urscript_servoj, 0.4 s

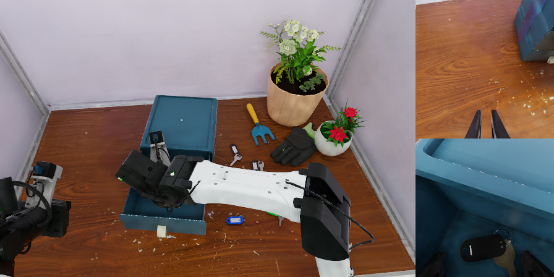R joints 66 111 96 -43 37 45, 295 84 168, 71 12 -69, 16 -99 0, 77. L joints 12 37 47 -56 17 17, 210 304 191, 70 -14 -70, -19 -98 0, 13. Camera -115 4 776, 65 -6 -76, -9 -100 0
servoj([1.1585, 1.9352, 1.6758, -0.7488, 0.6397, 0.7852]) # right
rq_move(39) # right
servoj([0.2152, 0.6509, 0.8169, -0.9788, 0.2886, 0.2926]) # left
rq_move(220) # left

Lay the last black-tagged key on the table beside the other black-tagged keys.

servoj([1.1541, 1.9465, 1.6482, -0.7481, 0.6185, 0.7874]) # right
rq_move(203) # right
rq_move(222) # left
